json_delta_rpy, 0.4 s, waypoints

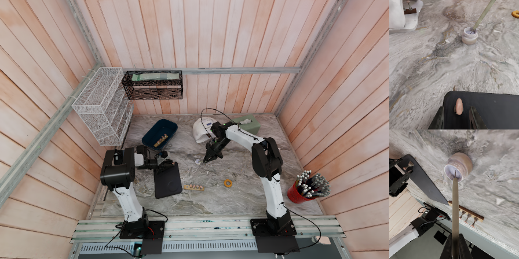R 309 -1 91, -39 61 -69, -27 -79 -55, 7. L 331 197 24, 24 -87 -44, -96 -27 0, 29. Camera -113 62 871, 64 -1 -77, -2 -100 0

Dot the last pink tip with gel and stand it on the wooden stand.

{"right": {"position": {"x": -0.1, "y": -0.2, "z": 0.1}, "rotation": {"roll": 0.4, "pitch": -0.4, "yaw": 0.1}, "grip": 0.00}, "left": {"position": {"x": -0.4, "y": -5.0, "z": -5.7}, "rotation": {"roll": 1.0, "pitch": 0.2, "yaw": 0.0}}}
